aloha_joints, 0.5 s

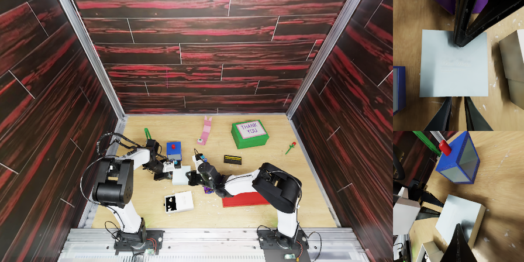R joints 55 112 51 30 -1 45, 279 106 49, 47 71 -52, 38 -69 -61, 0. L joints -6 101 55 -43 30 83, 283 195 23, -2 -50 -87, -100 -1 3, 24. Camera -123 50 883, 64 1 -77, 0 -100 -1
[-0.104, 1.757, 0.968, -0.746, 0.520, 1.444, 0.25, 0.963, 1.950, 0.889, 0.519, -0.014, 0.784, 0.00]

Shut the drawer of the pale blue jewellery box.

[-0.071, 1.729, 0.990, -0.776, 0.525, 1.474, 0.25, 0.961, 1.961, 0.890, 0.449, -0.016, 0.783, 0.00]
